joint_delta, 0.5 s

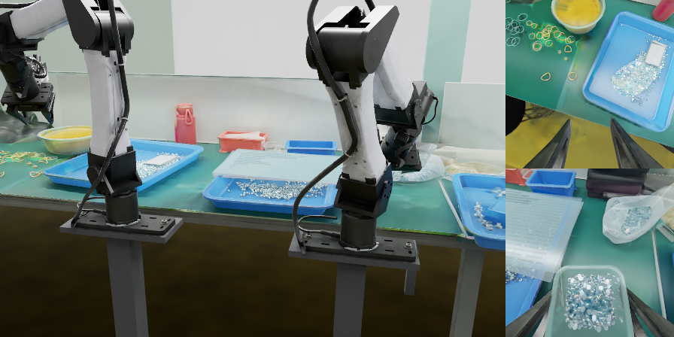R joints -25 65 23 -9 -26 -27, 282 -277 81, 71 16 -68, 22 -98 0, 80. L joints 72 88 72 -53 29 50, 183 531 179, 55 16 -82, 28 -96 0, 51. Camera -807 -226 418, 93 22 -30, 23 -97 0

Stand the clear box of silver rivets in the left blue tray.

R505501504502499502496 L500500500500500500499
